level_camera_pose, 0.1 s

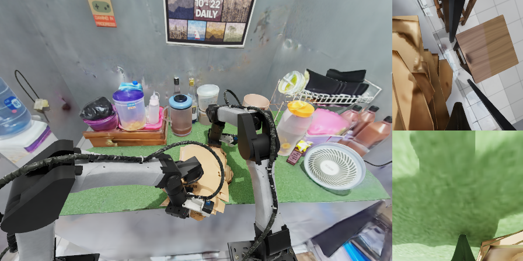R 108 620 551, -5 100 8, -9 8 -99, 0. L -9 603 213, 28 93 -22, -34 -12 -93, 0. Camera 637, 3 67 74, 100 -4 0
R527655388495600508491508401000 L498651303528593478466488407000

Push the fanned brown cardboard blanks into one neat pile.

R525654384494600502495501400000 L499650307531594483467494406000
